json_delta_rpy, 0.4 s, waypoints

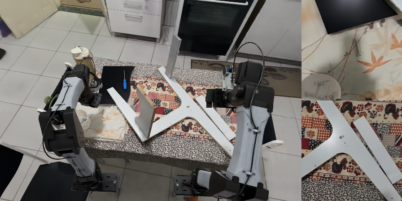R 282 -271 309, 48 1 -88, 2 -100 0, 92. L 340 279 110, 8 -5 -100, -22 -97 3, 25. Camera -86 -3 891, 52 0 -86, 4 -100 2

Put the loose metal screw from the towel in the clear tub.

{"right": {"position": {"x": 0.2, "y": 0.0, "z": 0.3}, "rotation": {"roll": 0.0, "pitch": -0.1, "yaw": 0.0}}, "left": {"position": {"x": 21.4, "y": -6.1, "z": 1.9}, "rotation": {"roll": 1.8, "pitch": 2.0, "yaw": 9.1}}}
